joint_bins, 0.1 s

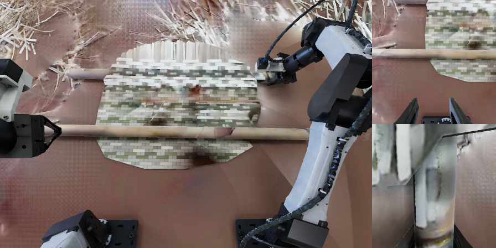R joints -17 149 131 -67 -21 -107, 516 -323 19, 20 32 -93, 98 -2 20, 40. L joints 22 56 69 -77 10 20, 197 278 243, 47 0 -88, 0 -100 0, 42. Camera 59 6 564, 43 -1 -90, -1 -100 1

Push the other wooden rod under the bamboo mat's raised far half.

128 128 128 128 128 130 169 128 128 128 128 128 128 114
